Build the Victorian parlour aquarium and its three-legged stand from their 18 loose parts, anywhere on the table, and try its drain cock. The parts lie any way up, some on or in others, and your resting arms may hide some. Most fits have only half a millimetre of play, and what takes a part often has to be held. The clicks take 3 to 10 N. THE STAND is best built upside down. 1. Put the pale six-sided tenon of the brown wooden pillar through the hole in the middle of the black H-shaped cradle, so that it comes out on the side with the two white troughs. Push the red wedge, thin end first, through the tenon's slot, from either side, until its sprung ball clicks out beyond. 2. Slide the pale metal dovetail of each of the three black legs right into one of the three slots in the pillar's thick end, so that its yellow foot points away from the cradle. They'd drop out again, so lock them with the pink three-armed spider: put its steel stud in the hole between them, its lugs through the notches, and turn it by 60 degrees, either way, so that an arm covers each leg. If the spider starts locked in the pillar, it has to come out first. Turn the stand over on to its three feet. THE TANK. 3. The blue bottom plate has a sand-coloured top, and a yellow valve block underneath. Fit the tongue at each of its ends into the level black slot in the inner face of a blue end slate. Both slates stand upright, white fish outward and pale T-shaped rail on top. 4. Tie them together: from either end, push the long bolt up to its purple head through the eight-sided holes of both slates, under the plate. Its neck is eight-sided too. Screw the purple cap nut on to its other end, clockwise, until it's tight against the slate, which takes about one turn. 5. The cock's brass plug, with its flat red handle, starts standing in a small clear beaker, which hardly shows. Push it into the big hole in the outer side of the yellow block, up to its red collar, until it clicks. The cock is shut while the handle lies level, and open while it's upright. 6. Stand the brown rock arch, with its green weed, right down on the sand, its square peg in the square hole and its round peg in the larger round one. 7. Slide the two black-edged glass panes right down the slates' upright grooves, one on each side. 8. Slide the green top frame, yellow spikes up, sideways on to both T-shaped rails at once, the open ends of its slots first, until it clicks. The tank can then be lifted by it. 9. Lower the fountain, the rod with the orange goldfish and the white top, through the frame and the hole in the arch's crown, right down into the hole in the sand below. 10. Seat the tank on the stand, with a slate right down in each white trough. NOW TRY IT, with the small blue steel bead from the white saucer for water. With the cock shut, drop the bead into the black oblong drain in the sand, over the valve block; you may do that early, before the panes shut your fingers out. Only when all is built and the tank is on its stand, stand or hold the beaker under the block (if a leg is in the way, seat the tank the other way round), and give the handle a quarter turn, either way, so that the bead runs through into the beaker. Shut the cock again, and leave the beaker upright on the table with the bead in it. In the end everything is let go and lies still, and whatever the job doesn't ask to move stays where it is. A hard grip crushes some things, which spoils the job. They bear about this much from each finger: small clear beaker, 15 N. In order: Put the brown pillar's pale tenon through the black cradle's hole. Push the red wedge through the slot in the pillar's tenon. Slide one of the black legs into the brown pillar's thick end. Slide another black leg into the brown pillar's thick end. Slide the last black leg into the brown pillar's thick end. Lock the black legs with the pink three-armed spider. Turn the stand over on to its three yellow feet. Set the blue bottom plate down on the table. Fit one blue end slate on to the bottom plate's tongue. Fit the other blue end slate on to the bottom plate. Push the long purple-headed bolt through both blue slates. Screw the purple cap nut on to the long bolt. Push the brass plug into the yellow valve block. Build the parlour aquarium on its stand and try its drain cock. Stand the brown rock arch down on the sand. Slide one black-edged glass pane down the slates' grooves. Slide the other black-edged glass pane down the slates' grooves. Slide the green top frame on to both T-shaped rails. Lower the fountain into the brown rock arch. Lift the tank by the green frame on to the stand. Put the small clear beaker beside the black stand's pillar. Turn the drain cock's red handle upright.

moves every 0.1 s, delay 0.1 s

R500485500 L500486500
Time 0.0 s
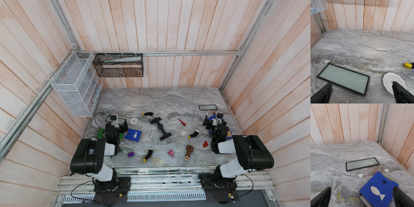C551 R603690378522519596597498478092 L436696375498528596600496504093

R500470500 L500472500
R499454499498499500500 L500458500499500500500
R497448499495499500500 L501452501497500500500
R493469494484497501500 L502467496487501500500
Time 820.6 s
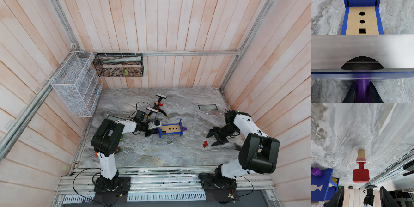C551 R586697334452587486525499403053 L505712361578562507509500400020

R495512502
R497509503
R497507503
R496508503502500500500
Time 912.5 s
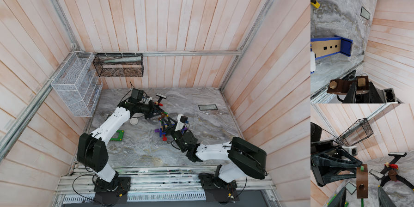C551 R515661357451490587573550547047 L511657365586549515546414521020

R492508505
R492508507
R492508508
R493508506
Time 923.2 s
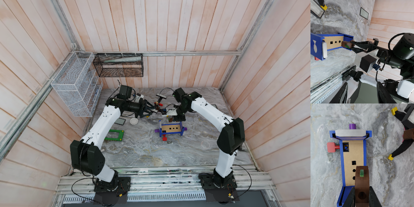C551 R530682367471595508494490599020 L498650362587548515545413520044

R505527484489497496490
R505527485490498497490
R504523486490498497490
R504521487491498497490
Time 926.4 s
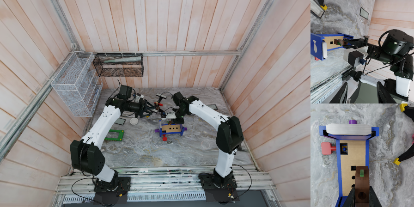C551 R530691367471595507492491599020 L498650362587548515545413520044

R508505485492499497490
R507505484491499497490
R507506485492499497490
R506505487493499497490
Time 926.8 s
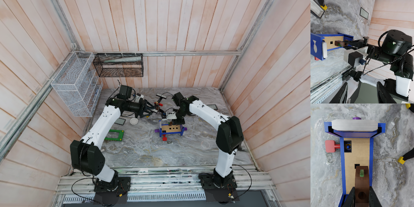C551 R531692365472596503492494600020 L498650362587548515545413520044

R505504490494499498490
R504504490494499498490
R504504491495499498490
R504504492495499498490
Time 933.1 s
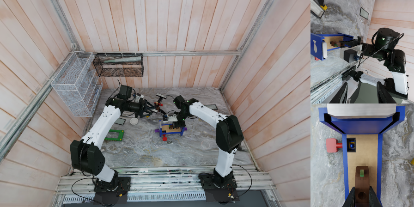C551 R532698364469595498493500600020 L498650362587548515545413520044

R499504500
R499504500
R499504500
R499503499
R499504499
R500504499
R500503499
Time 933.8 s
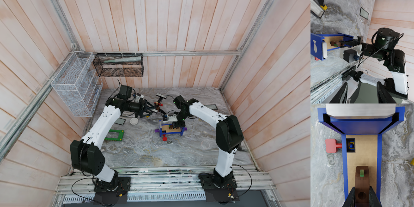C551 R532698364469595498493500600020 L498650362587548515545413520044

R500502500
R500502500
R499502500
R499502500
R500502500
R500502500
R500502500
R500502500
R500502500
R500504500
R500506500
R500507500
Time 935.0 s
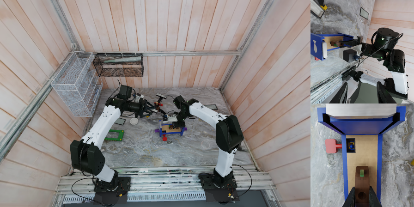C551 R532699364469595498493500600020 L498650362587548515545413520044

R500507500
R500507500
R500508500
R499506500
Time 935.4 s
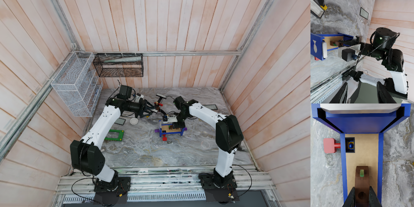C551 R532700364469595498494500600020 L498650362587548515545413520044

R499504500
R499503500
R499503500
R499503500
R499503500
R499503500
R499503500
R499503500
R499503500
R499503500
R499502500
R499502500
R500500500500500500524
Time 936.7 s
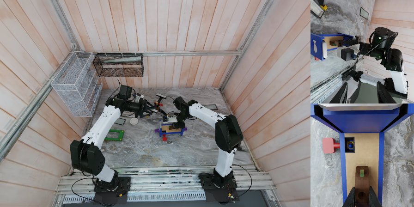C551 R532701364469595498494500600020 L498650362587548515545413520044

R501497500500500500524
R502496499500500500518
R502492498
R502492498
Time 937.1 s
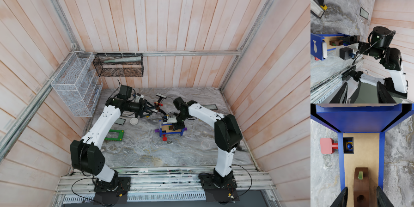C551 R532702364469595498494500600043 L498650362587548515545413520044

R502492499
R502492499
R502492499
R502492499
R502492499
R502492499
R502492499
R502492499
R501492500
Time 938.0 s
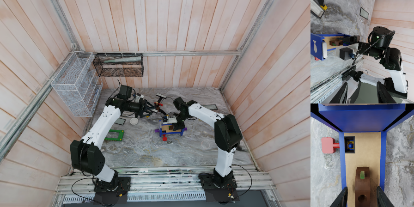C551 R532702363469595497493501600043 L498650362587548515545413520044

R501492501
R500492502
R500492502
R502486502
R503481502
R505472503
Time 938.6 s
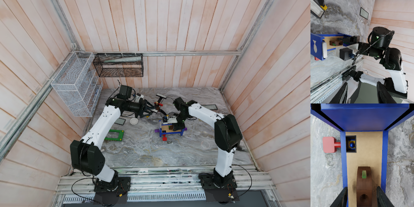C551 R533702363470595496493502600043 L498650362587548515545413520044

R506465504503500501500
R509459505503500501500
R512456504
R518462513504500500500
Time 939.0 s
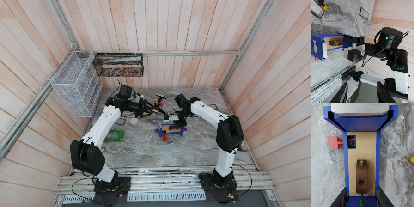C551 R534694365469595498493500600043 L498650362587548515545413520044

R523469521506500500500
R522478522505500499500
R524483525506500498500
R525486527506500497500
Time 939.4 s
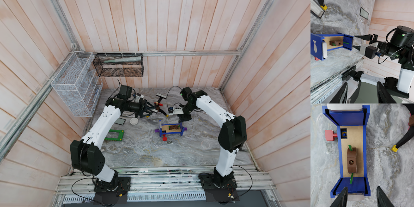C551 R541683372468595504495494600043 L498650362587548515545413520044

R523493525505500497500
R528497527505500495500
R531498528505500494500
R534495531506500494500
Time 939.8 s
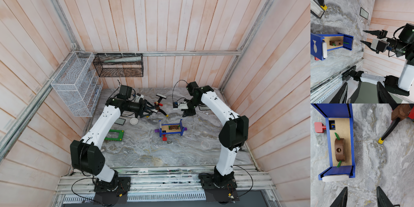C551 R549679379468594510496488599043 L498650362587548515545413520044

R526497524504500495500
R527498521504500494500
R530499521504500494500
R537497526505500493500
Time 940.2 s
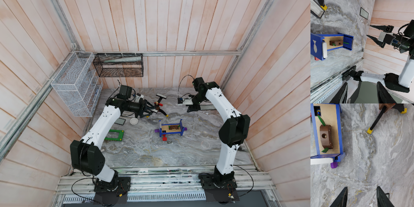C551 R557676386470594515496483598043 L498650362587548515545413520044

R530499521504501494500
R530502522504500493500
R530505522504500493500
R535505529505500493500
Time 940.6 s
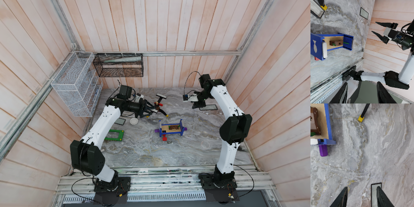C551 R565674392473594520497478598043 L498650362587548515545413520044

R541509533506502492490
R540513535506502492490
R537517535506501491494
R534520538506501491491
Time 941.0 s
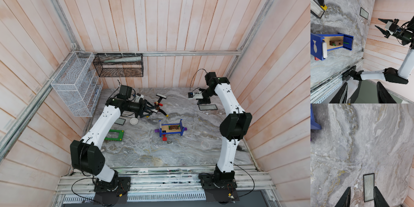C551 R577676401477594525497473596034 L498650362587548515545413520044

R534522539507501491491
R534523539507502491495
R536523538507502491490
R537523538507502491490
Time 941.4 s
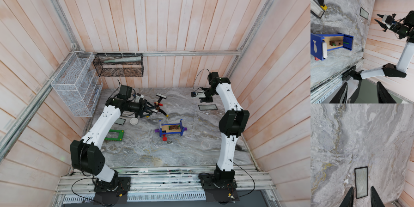C551 R586683410483594529497470595021 L498650362587548515545413520044

R538523537508502491495
R539524535507502491492
R540524534507502491492
R540523535508502491500
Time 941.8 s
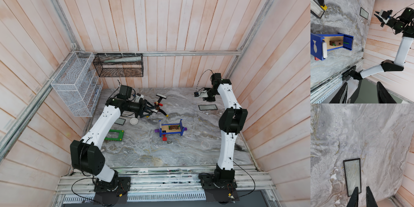C551 R597690419488593534496466594007 L498650362587548515545413520044

R538524530507502491493
R534523526506502491493
R529520523505502492500
R524516521505502493500
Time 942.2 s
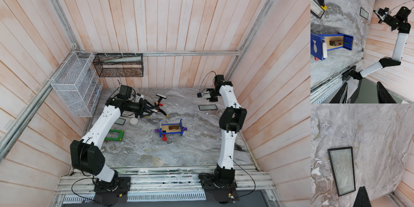C551 R606697424493593537496463593000 L498650362587548515545413520044

R520513518505502493500
R516513514504502494500
R512514512503502495500
R510518508502502496500
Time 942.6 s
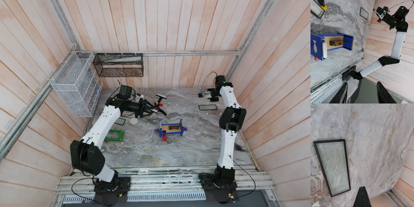C551 R609698427495592540495460591000 L498650362587548515545413520044

R510521506501502496500
R510521505500502497500
R510514508502502496500
R510511508502502496500
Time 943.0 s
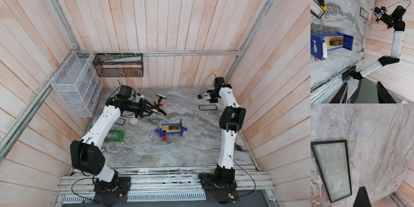C551 R609702427495592539494460592000 L498650362587548515545413520044

R509512506501502497500
R508512505501502497500
R508512504500502497500
R508511504500502497500
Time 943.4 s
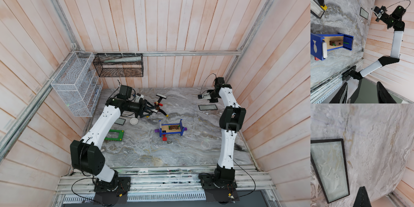C551 R609703428496591541494459591000 L498650362587548515545413520044

R508509504500502497500
R508509504500502497500
R508509504500502497500
R508509504500502497500
R508509504501502497500
R507508504501502497500
R505505503
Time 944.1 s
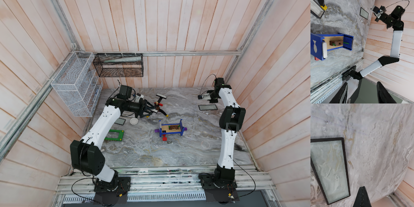C551 R610704428497591541494459591000 L498650362587548515545413520044

R504504502
R503504501
R502504501
R502504501
R502505501
R502504501
R502504501
R502505501
R502504501
R502504501
R502504501
R502504501
R502504501
R502504501
R502504501
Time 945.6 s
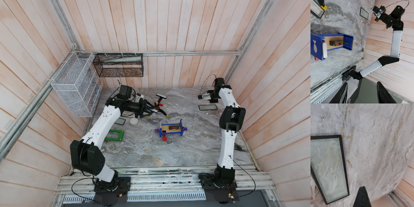C551 R611704429498591541494459591000 L498650362587548515545413520044

R501504501
R501502500
hold
hold
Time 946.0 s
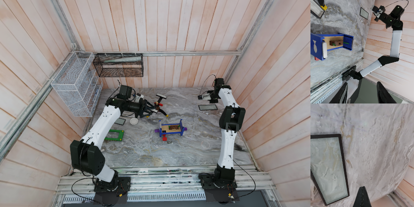C551 R611705429499591541494459591000 L498650362587548515545413520044

hold
hold
hold
hold
hold
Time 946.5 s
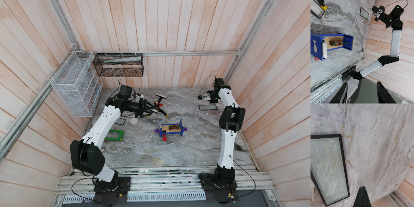C551 R611706429499591541494459591000 L498650362587548515545413520044

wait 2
R500508501
R501515501
R501515501
R502513503
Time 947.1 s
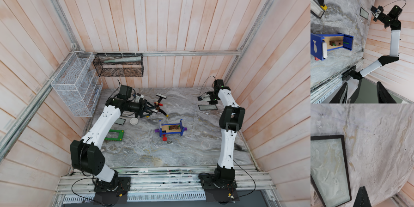C551 R611710428499592540494460592000 L498650362587548515545413520044

R502510505
R501512504
R501513502
R500511502
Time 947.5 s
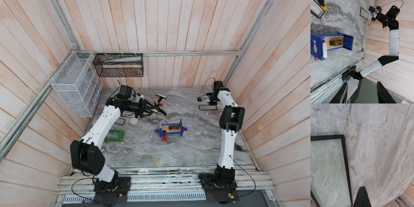C551 R612712429499591541495459591000 L498650362587548515545413520044

R500511502
R500511502
R500513501
R500512501
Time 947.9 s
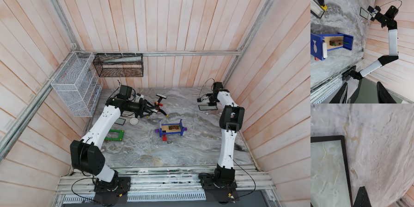C551 R612714429499591542495458591000 L498650362587548515545413520044

R500509501
R500506501
R500505501
R500505500
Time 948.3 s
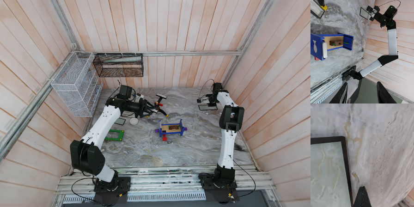C551 R612715429499591542495458591000 L498650362587548515545413520044

R500505500
R500505500
R499505500
R499505500
R499505500
R499505500
R499505500
R499504500
R499502500
hold
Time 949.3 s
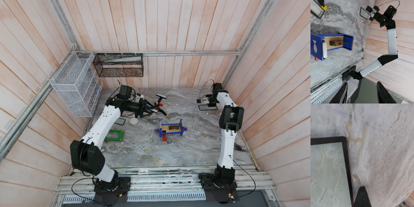C551 R612717429499591541495459591000 L498650362587548515545413520044

hold
R499501492498500500500
R500501484496500500500
R500502476493500500500
R500502468491500500500
R500502461488500500500
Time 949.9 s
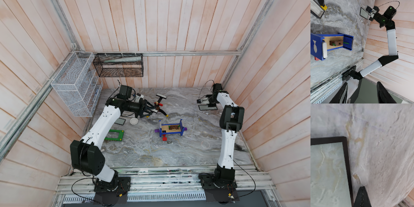C551 R612717429500590543494457590000 L498650362587548515545413520044

R500502457487500500500
R500502456486501500500
R501502454485501500500
R501503455485501500500
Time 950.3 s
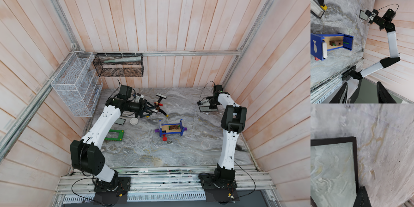C551 R612717421500593538494462592000 L498650362587548515545413520044

R501503457486500500500
R500503460487500500500
R500502465488500500500
R500502467488501500500
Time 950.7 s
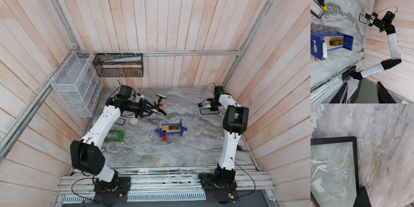C551 R612717416500594533494467594000 L498650362587548515545413520044

R499502468488501500500
R499502466488501500500
R499503465488501501500
R499503464488500501500
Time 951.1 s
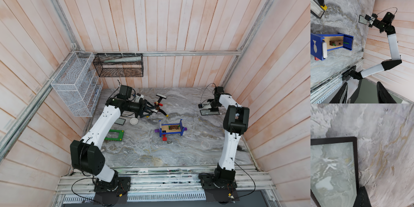C551 R612717414501595531494469595000 L498650362587548515545413520044

R500502467488500501500
R499502471489500501500
R499502473490500501500
R499502474490501501500
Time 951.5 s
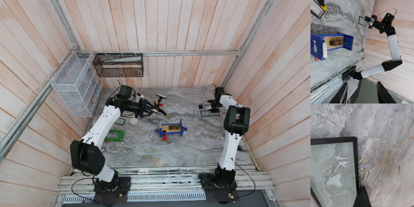C551 R613717412500595530494470595000 L498650362587548515545413520044

R499502474490501501500
R499502475490501500500
R499502475490501500500
R499502475490501501500
R499502475490501501500
R499502475490501501500
R499502475490501501500
R499502475490501501500
R499502475490501500500
R499502475490501500500
R500500500500500500500
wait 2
R500500498
R500501493497500500500
R500502488495500500500
R500501489496501500500
R500502485494501500500
R500502482493501500500
R500503479492501501500
R500503478491501501500
R499503475490501501500
R500503472489501501500
R499503472489501501500
R499504472489501501500
R499504472489501501500
R499504473490501501500
R500503473490501501500
R499504473489501501500
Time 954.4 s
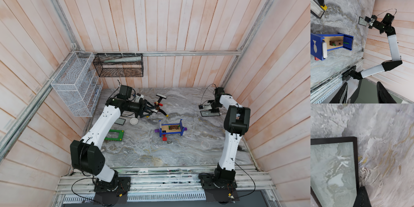C551 R613717411500596529494471595000 L498650362587548515545413520044

R499503474490501501500
R499503474490501501500
R499504474490501501500
R499504474490501501500
R499504474490501501500
R499504474490501501500
R499504474490501501500
R499503476490501501500
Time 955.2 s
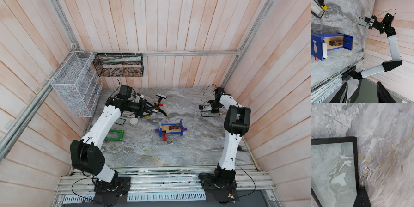C551 R613717410500596528494472596000 L498650362587548515545413520044

R499503481492501501500
R499503486494500500500
R499503489495500500500
R499503491496500500500
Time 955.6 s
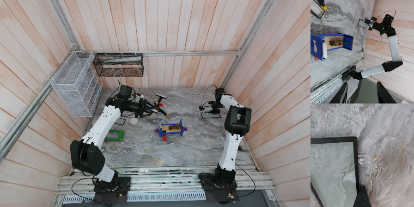C551 R613717407500597524495476597000 L498650362587548515545413520044

R498503491496500501500
R498503491496500501500
R498503492496500501500
R498503491496500500500
R499503491496500500500
R499503491496500500500
R498503492496500501500
R498503492496500501500
R498503492496500501500
R499503492496500500500
R499503492496500500500
R499503494497500500500
R498503495
R498503496
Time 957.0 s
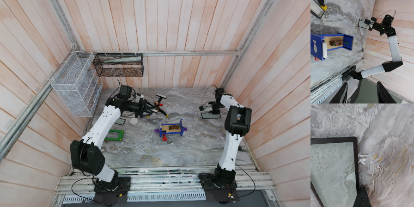C551 R613717406500597523495477597000 L498650362587548515545413520044

R498503496
R498503496
R498503496
R498503496
R498503496
R498502496
R498502496
R498502497
R498502498
R498502498
R498502498
R498502498
R498502498
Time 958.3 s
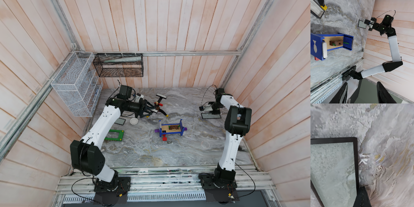C551 R613717406500597523495477597000 L498650362587548515545413520044

R498502499
R499502499
R499502499
R499502500
R499502500
R499502500
R499502500
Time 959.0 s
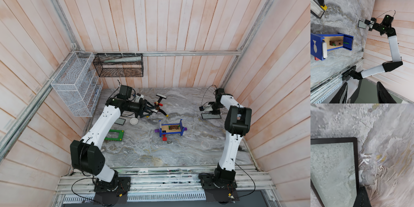C551 R613717405500598522495478597000 L498650362587548515545413520044

R499502500
R499502500
R499494501499500500514
R500486501499500499507
R503480499497501496519
R507475502498501492513
